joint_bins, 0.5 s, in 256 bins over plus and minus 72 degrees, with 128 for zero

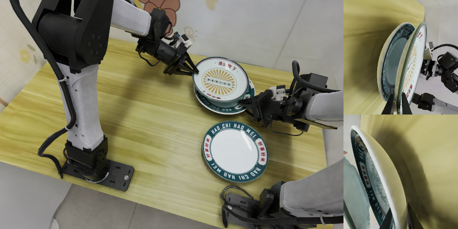R joints -7 95 34 -2 -46 37, 316 -148 27, 42 67 -61, -33 -52 -79, 18. L joints -8 115 73 -35 61 -15, 368 33 81, 0 -87 -48, 0 -48 87, 10. Camera -79 -13 551, 49 14 -86, 26 -97 0

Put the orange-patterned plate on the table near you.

128 128 128 128 128 128 0 130 125 129 124 132 126 0
